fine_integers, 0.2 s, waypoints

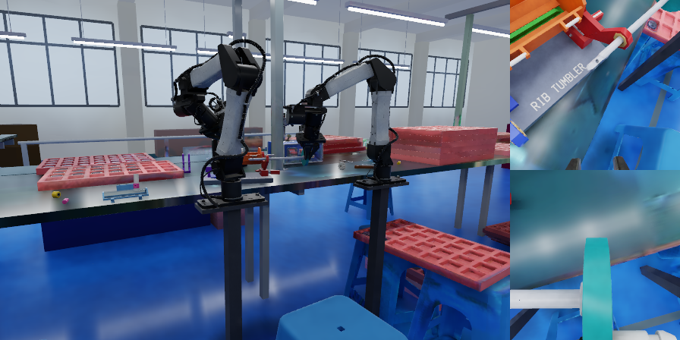R 152 -69 110, 37 -11 -92, -27 -96 1, 10. L 208 243 189, 16 -72 -67, -86 -44 26, 19. Camera -882 649 288, 89 -42 -18, -43 -90 0
15221,-6890,11003,29924,-4157,6032,1039,20753,24311,18886,21307,-11516,7025,1939

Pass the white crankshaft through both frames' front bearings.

15850,-4268,11003,30411,-4497,6133,0,20721,24291,18885,21224,-11515,6949,2044
